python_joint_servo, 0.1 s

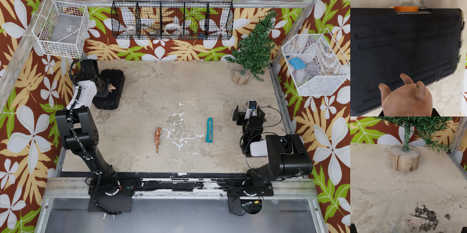R joints 2 85 11 62 12 -3, 355 -325 112, 96 -18 -22, -16 -98 10, 91. L joints 10 104 81 -33 3 -77, 464 377 138, 55 5 -83, 83 -12 54, 31. Camera -170 25 980, 48 0 -88, 0 -100 0
right.servo_j([0.028, 1.480, 0.186, 1.078, 0.216, -0.056])
right.gripper.move(0.091)
left.servo_j([0.182, 1.812, 1.416, -0.578, 0.046, -1.338])
left.gripper.move(0.031)

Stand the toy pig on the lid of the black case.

left.servo_j([0.165, 1.988, 1.645, -0.646, -0.041, -1.402])
left.gripper.move(0.016)
